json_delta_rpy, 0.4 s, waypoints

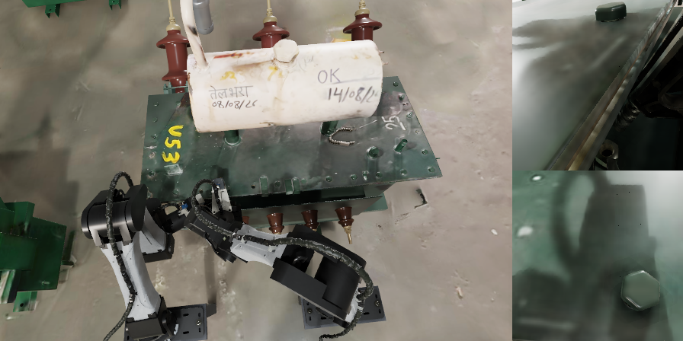R 309 65 -23, 71 8 -70, 6 -100 -4, 15. L 327 103 -70, 46 -86 -22, -89 -45 -9, 9. Camera 58 -22 803, 38 -2 -92, -10 -100 -1

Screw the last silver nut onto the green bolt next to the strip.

{"right": {"position": {"x": -6.2, "y": 0.8, "z": -0.7}, "rotation": {"roll": 1.1, "pitch": 3.7, "yaw": 0.1}, "grip": 0.00}, "left": {"position": {"x": 0.1, "y": 0.0, "z": -0.1}, "rotation": {"roll": -0.1, "pitch": 0.0, "yaw": -0.1}}}
